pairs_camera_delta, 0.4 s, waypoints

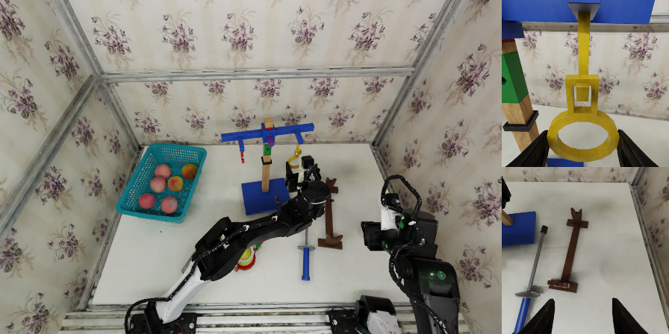R 352 167 734, 1 -17 98, 100 -1 -1, 53. L 158 -10 874, -16 -77 61, 99 -16 7, 63. Camera 923, -1 -63 -78

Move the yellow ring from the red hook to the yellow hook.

R: position x=-8 y=-31 z=-2 rotation rx=+8.7 ry=-0.5 rz=-7.8 grip=+1 | L: position x=-1 y=+4 z=-1 rotation rx=-0.3 ry=-0.7 rz=-0.5 grip=+23
